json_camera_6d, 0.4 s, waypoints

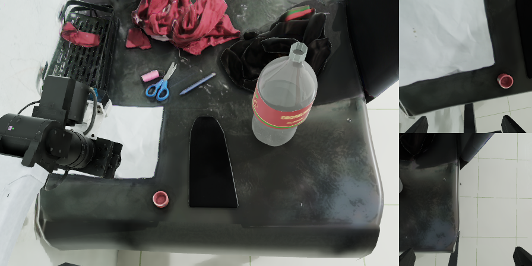R 419 -28 612, 9 -6 99, 100 -3 -9, 95. L -196 47 739, 12 17 98, 96 22 -15, 73. Camera 870, -7 -42 -91
{"right": {"position": [0.419, -0.028, 0.612], "rotation": [-0.031, -0.998, -0.057, 0.996, -0.026, -0.089], "gripper": 0.095}, "left": {"position": [-0.196, 0.047, 0.739], "rotation": [0.245, -0.960, 0.136, 0.963, 0.224, -0.153], "gripper": 0.073}}

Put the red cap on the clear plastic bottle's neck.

{"right": {"position": [0.419, -0.028, 0.612], "rotation": [-0.031, -0.998, -0.057, 0.996, -0.026, -0.089], "gripper": 0.095}, "left": {"position": [-0.149, 0.079, 0.777], "rotation": [0.354, -0.913, 0.200, 0.928, 0.318, -0.193], "gripper": 0.066}}
